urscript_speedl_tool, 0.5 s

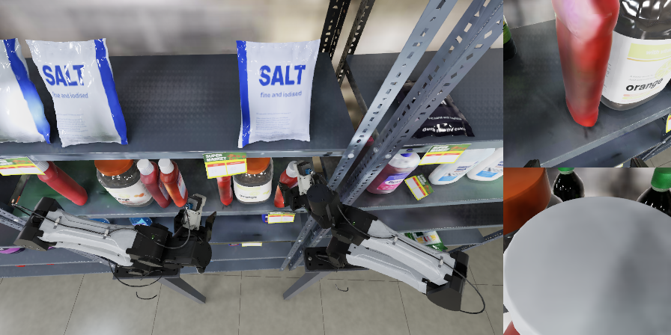R 135 733 397, -42 38 83, 90 2 44, 75. L -126 755 298, 35 44 83, 93 -3 -37, 55. Camera 1302, 1 86 52, 100 -2 0

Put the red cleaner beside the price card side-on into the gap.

speedl(in_tool([-0.049, 0.013, 0.014, 0.10, -0.13, -0.04]), a=5) # right
rq_move(145) # right
speedl(in_tool([0.015, 0.130, 0.039, -0.19, 0.01, 0.14]), a=5) # left
rq_move(86) # left
